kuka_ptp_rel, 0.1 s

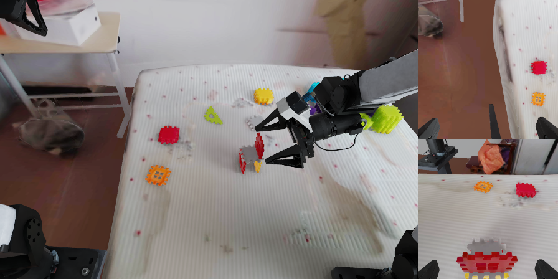R joints 10 108 55 -34 -67 -87, 272 -102 86, -14 91 -38, 99 16 1, 93. L joints 13 77 99 -84 7 12, 276 350 321, 47 -2 -88, -3 -100 1, 94. Camera -99 22 501, 67 1 -75, 5 -100 3

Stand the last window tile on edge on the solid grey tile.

R: PTP_REL {A1 -1.36, A2 -0.56, A3 1.22, A4 -4.57, A5 0.21, A6 -3.04}
R: GRIP(94.6)
L: PTP_REL {A1 -1.12, A2 0.41, A3 -1.32, A4 -0.51, A5 0.51, A6 2.49}
L: GRIP(94.6)
